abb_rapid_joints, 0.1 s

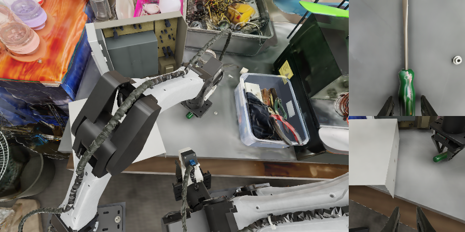R joints 97 69 22 -34 59 80, 125 -51 72, 84 18 -51, 20 -98 -1, 25. L joints -48 130 99 -45 1 2, 328 -137 18, 16 -19 -97, -76 -65 0, 39. Camera 32 13 585, 43 -11 -89, -12 -99 6
T_ROB_R: MoveAbsJ [96.5,69.2,22.0,-33.6,59.3,79.7], vmax, fine, tool0;
T_ROB_R: g_MoveTo 24.9;
T_ROB_L: MoveAbsJ [-48.0,129.7,99.4,-45.1,0.6,1.5], vmax, fine, tool0;
T_ROB_L: g_MoveTo 38.6;

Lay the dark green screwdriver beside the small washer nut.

T_ROB_R: g_MoveTo 26.0;
T_ROB_L: MoveAbsJ [-47.9,128.5,100.5,-46.9,0.6,1.6], vmax, fine, tool0;
T_ROB_L: g_MoveTo 39.8;
